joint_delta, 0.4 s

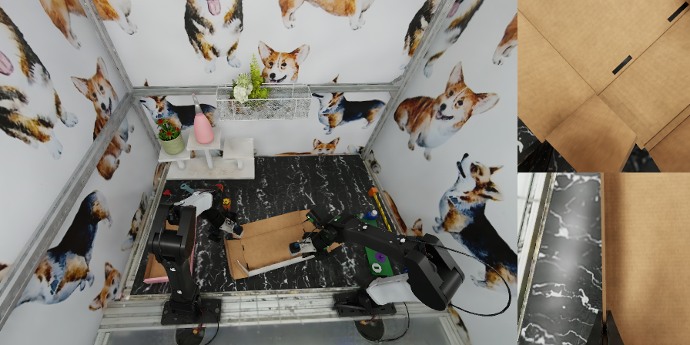R joints 33 80 44 -44 -24 -67, 163 -111 58, -12 42 -90, 97 23 -2, 3. L joints -9 108 65 -55 26 114, 273 184 29, -20 -41 -89, -86 51 -5, 91. Camera -121 78 895, 65 -3 -76, -4 -100 0

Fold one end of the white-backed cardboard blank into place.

R494509490502550496497 L469383371560547479501
